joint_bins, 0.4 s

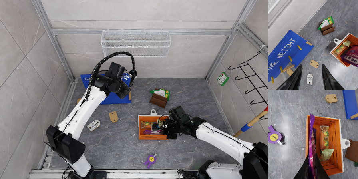R joints 33 73 43 -31 -19 -55, 222 -96 102, 20 52 -83, 97 -2 23, 9. L joints -27 96 104 -61 0 23, 382 109 292, 54 -29 -79, -70 -68 -23, 47. Camera -121 65 891, 64 -1 -77, -1 -100 1

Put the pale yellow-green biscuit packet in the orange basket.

129 129 126 131 129 128 68 128 128 128 128 128 128 126
